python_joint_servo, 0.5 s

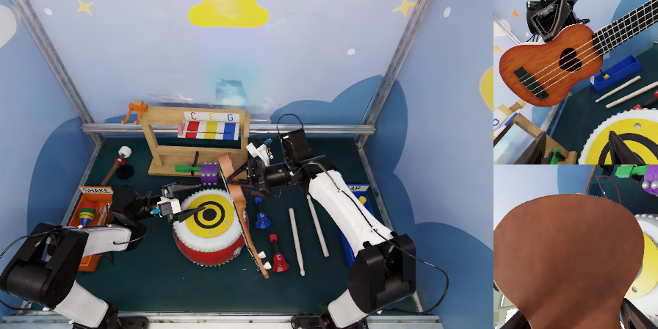R joints 20 89 80 -41 -59 28, 302 -43 288, 2 92 -39, 28 -38 -88, 81. L joints -14 91 31 69 62 32, 298 68 229, 21 -98 7, -73 -21 -65, 61. Camera -130 -60 893, 64 -1 -77, 0 -100 1
right.servo_j([0.352, 1.558, 1.394, -0.713, -1.034, 0.481])
right.gripper.move(0.081)
left.servo_j([-0.252, 1.597, 0.542, 1.208, 1.084, 0.559])
left.gripper.move(0.061)

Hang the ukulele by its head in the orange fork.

right.servo_j([0.357, 1.536, 1.389, -0.665, -1.071, 0.489])
right.gripper.move(0.040)
left.servo_j([-0.347, 1.484, 0.524, 1.142, 1.051, 0.992])
